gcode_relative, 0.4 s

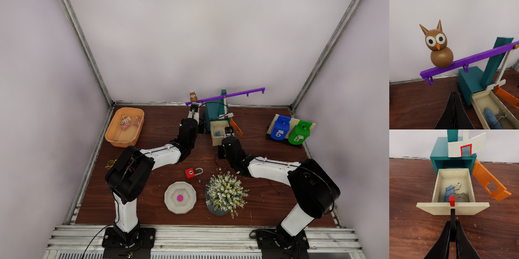R 391 -97 94, 81 8 -58, 10 -100 0, 7. L 478 46 214, 98 -17 -12, -18 -98 -2, 0. Camera -147 63 894, 62 -1 -79, 0 -100 2

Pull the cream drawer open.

T1 G91 G1 X-6.3 Y-0.6 Z0.3 A-0.2 B0.7 C0.0 S2.5
T2 G91 G1 X1.3 Y-0.3 Z-0.6 A0.1 B0.2 C-0.1 S0.0
